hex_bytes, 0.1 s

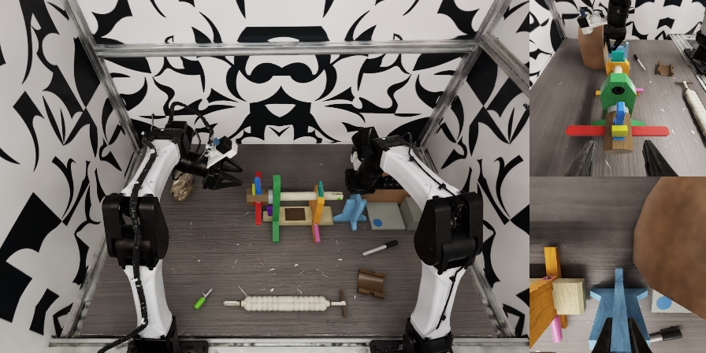R 282 757 555, 0 98 20, 100 0 1, 12. L -76 645 528, 90 43 1, 1 0 -100, 43. Camera 882, 0 78 63, 100 0 0

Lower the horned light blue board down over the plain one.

7F57FC82B800800800FFF800800800800800800844
